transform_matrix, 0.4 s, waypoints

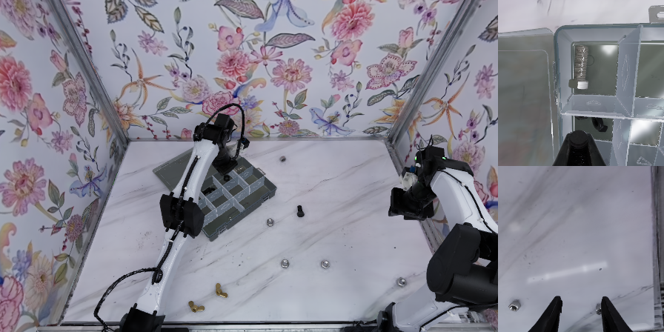R 303 -396 138, 13 0 -99, -26 -97 -3, 40. L 534 129 73, 25 -8 -96, -75 -65 -14, 15. Camera -124 40 870, 64 0 -76, -1 -100 -1
right matrix: 0.958 -0.255 0.131 0.303 -0.258 -0.966 -0.001 -0.396 0.127 -0.033 -0.991 0.138; gripper: 0.040
left matrix: 0.612 -0.750 0.252 0.534 -0.758 -0.647 -0.082 0.129 0.224 -0.140 -0.964 0.073; gripper: 0.015

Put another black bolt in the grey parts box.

right matrix: 0.958 -0.255 0.133 0.303 -0.257 -0.966 -0.001 -0.396 0.129 -0.033 -0.991 0.138
left matrix: 0.613 -0.745 0.264 0.536 -0.755 -0.650 -0.083 0.128 0.233 -0.148 -0.961 0.072; gripper: 0.000
